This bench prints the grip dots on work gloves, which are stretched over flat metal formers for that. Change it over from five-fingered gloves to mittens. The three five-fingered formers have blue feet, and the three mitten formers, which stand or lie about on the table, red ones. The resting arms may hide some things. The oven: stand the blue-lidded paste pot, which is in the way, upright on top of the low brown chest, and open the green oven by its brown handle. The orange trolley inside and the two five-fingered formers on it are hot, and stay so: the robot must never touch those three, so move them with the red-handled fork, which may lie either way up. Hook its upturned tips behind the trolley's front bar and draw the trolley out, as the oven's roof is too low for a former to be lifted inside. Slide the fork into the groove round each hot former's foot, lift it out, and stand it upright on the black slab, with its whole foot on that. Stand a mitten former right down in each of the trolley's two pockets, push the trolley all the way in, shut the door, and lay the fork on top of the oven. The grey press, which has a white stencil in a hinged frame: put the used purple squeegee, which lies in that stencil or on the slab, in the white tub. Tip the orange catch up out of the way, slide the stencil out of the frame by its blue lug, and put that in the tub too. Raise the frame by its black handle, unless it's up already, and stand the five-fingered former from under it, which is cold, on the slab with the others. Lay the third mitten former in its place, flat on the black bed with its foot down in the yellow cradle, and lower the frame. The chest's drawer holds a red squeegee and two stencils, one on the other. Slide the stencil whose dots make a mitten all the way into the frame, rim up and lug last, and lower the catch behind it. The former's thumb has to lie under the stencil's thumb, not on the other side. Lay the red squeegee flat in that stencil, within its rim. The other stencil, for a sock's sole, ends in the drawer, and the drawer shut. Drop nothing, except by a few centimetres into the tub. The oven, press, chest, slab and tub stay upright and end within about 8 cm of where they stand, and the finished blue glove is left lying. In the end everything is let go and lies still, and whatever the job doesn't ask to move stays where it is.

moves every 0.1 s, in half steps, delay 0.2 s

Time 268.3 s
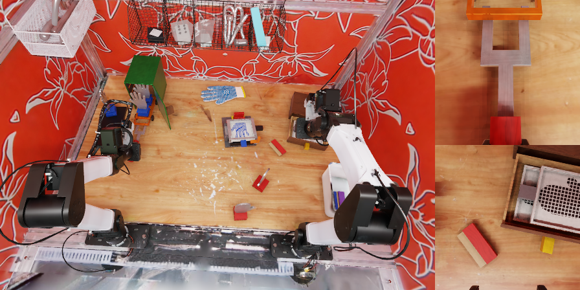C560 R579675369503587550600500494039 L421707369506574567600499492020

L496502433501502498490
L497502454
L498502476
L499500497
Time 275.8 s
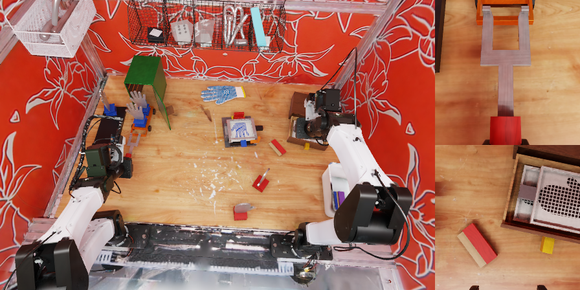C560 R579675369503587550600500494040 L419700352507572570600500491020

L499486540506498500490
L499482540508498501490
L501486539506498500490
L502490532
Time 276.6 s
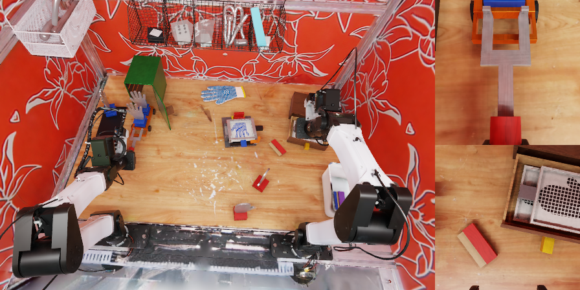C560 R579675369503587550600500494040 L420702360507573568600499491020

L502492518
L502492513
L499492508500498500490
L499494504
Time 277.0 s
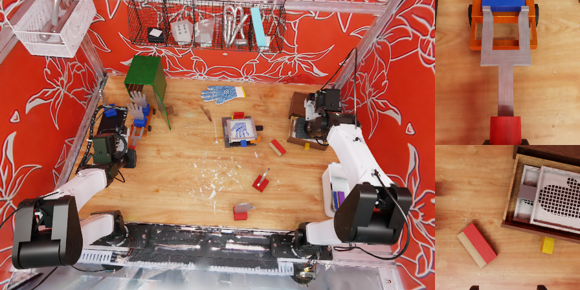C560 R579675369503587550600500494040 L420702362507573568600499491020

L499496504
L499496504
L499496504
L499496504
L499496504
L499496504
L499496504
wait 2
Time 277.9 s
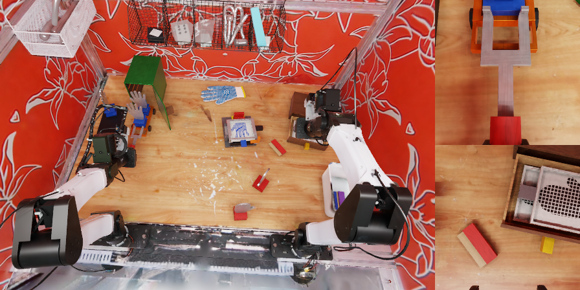C560 R579675369503587550600500494040 L420702362507572569600499491020

L499504496
L499504496
L501504498
hold
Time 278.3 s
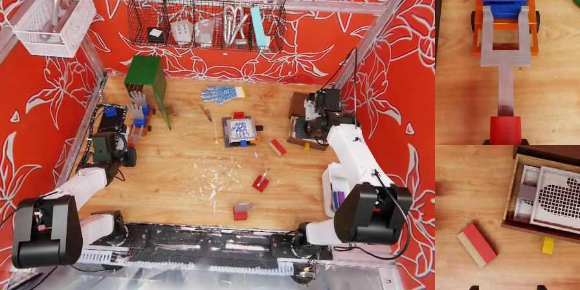C560 R579675369503587550600500494040 L420701363506572569600499491020

hold
hold
hold
L501498504501500498490
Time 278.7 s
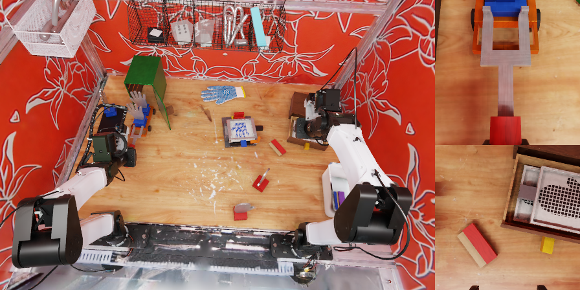C560 R579675369503587550600500494040 L420702363506573568600499492020

L501494509503500497490
L501494511
L500494513
L504492514
L507492517505502498490
L502490518504502499490
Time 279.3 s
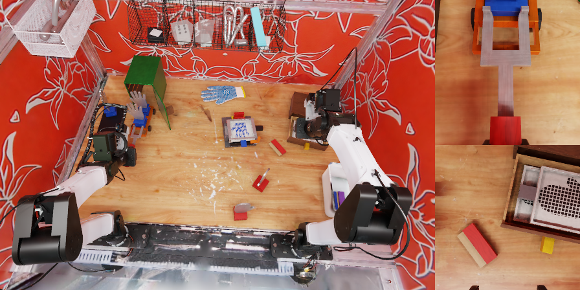C560 R579675369503587550600500494040 L420702363506573568600499492020

L499492516504500501490
L499492516
L499494515
L499496515
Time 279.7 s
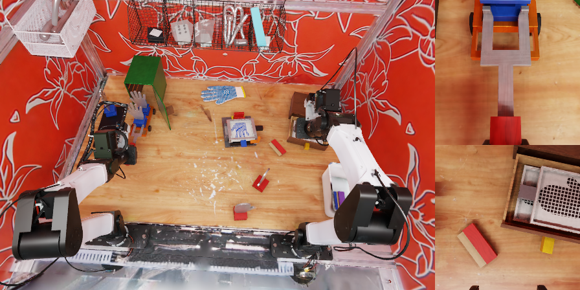C560 R579675369503587550600500494040 L420702365507574567600498492020

L499494515
L500494513
L501492511
L500494506
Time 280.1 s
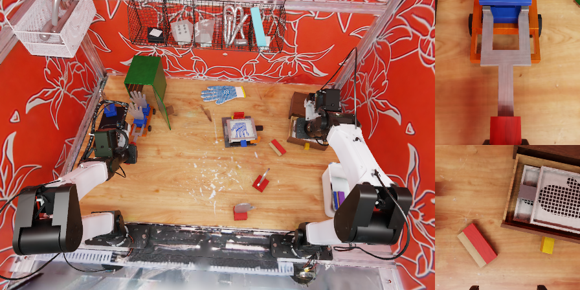C560 R579675369503587550600500494040 L420702366507574567600498492020

L499496504
L499496504
L499496502
hold
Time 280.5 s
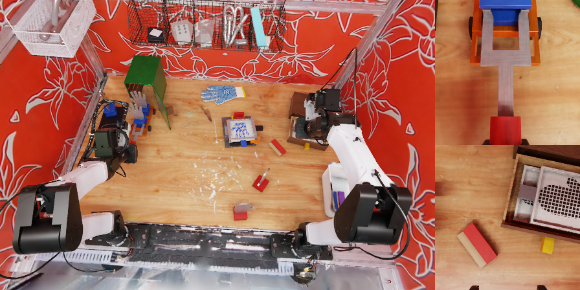C560 R579675369503587550600500494040 L420702366507574567600499492020

hold
hold
hold
hold
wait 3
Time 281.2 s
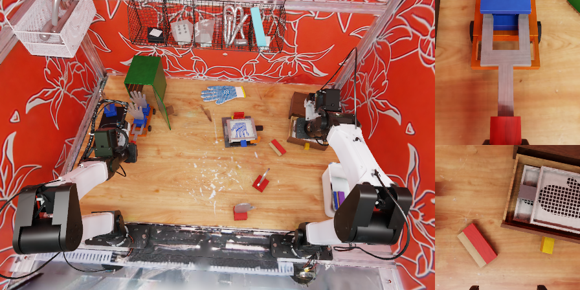C560 R579675369503587550600500494040 L420701367507573568600499492020

hold
hold
hold
hold
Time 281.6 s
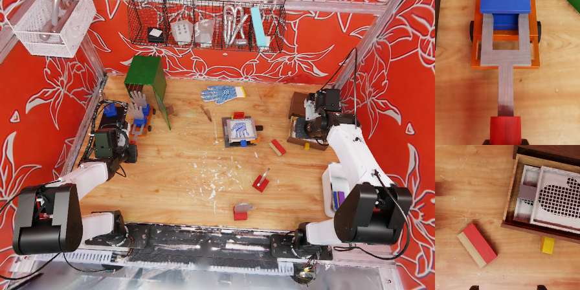C560 R579675369503587550600500494040 L420702366507572569600499492020

hold
L499508485494500498490
L500514470492500497490
L501514466492502499490
L500514468492502499490
L501512473492502499490
L499512472492502499490
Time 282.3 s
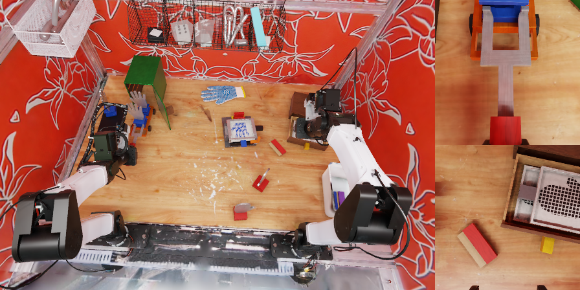C560 R579675369503587550600500494040 L420702364507572569600499492020

L499514472492502499490
L499514472492504499490
L500514475492504499490
L500510477494504500490
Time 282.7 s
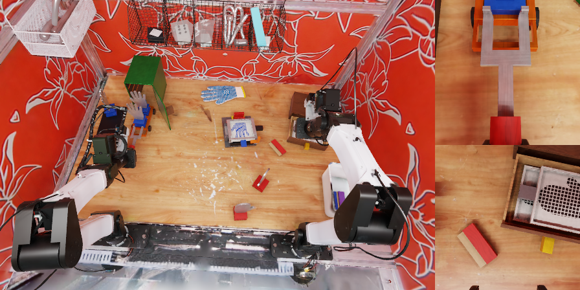C560 R579675369503587550600500494040 L420702361506572569600499492020

L501506490
L502504501496502501490
L502502507498500499490
L502500513
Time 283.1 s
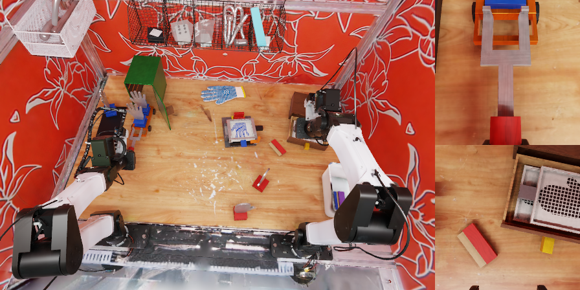C560 R579675369503587550600500494040 L419701360506572569600500491020

L500494517
L500494519
L500492523
L501492522
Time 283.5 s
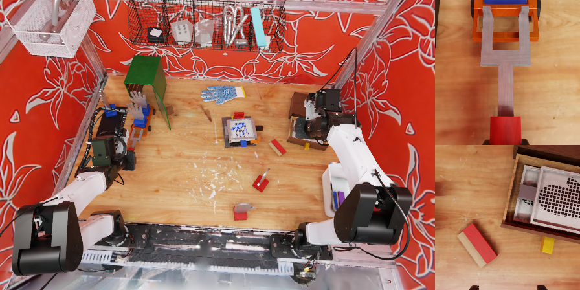C560 R579675369503587550600500494040 L419703360506573568600500491020

L500492517
L502492513
L501494511
L501494509
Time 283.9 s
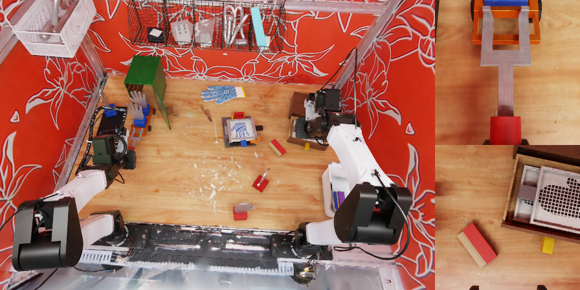C560 R579675369503587550600500494040 L419703361506573568600499491020

L501494509
L501496509
L502496507
L501496509
L502496507
L502496507
L502496507
L502496507
L502496507
L502496507
L502496507
L501496504
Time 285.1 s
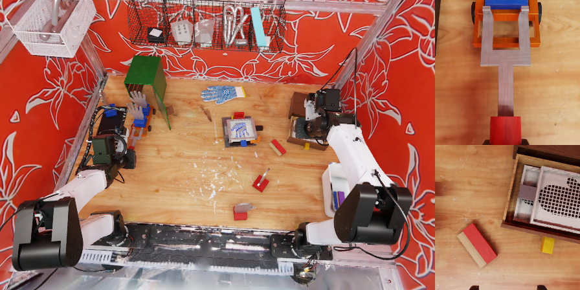C560 R579675369503587550600500494040 L419702361506573568600499492020

L501500503
hold
hold
hold
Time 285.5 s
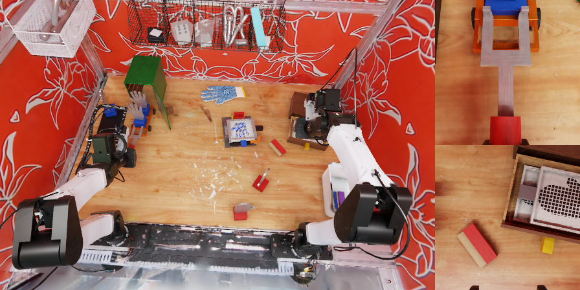C560 R579675369503587550600500494040 L420702362506573569600499492020

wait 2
L499500502497500501490
L497500503
L497500503
L497502501
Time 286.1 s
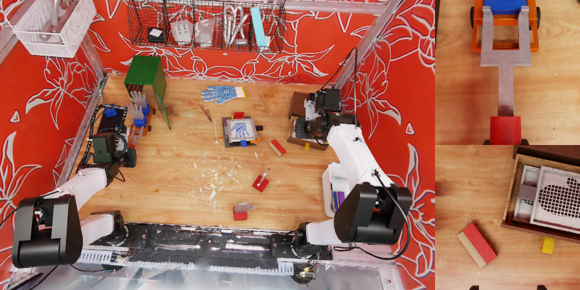C560 R579675369503587550600500494040 L420702362507573568600499491020

L497500503499500502490
L497498508
L499498510
L499498510502500501490
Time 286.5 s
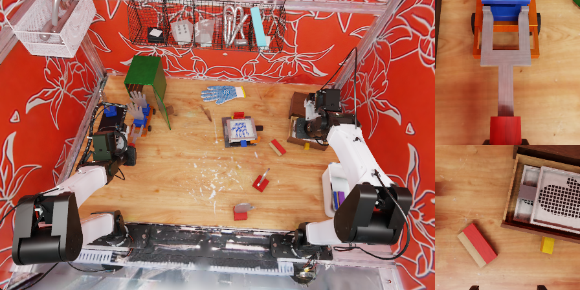C560 R579675369503587550600500494040 L420701364506573568600499491020

L499500508
L501498509
L501498511
L501496511
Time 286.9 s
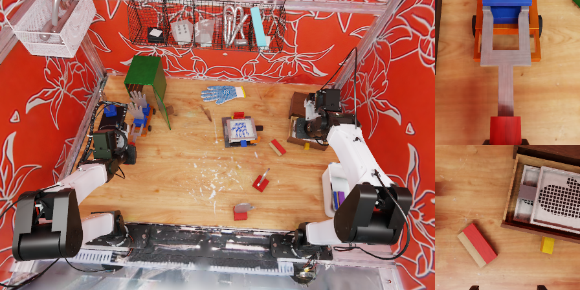C560 R579675369503587550600500494040 L420701365506573568600499492020

L500498513
L501498511
L499498508
L499498504
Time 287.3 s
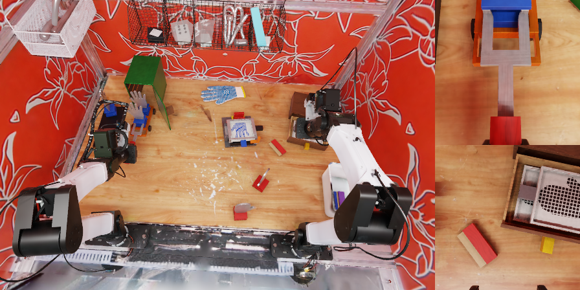C560 R579675369503587550600500494040 L420701366506573568600500491020

L499498502500500500490
L499500497
hold
L499502496
L499502496
L499500497
L499500497
L499502496
L499502496
L499502496
L499502496
L499502497
L499502497
L499502496
L499502496
L500498506500498500490
L500496517
L500496523
L500498523
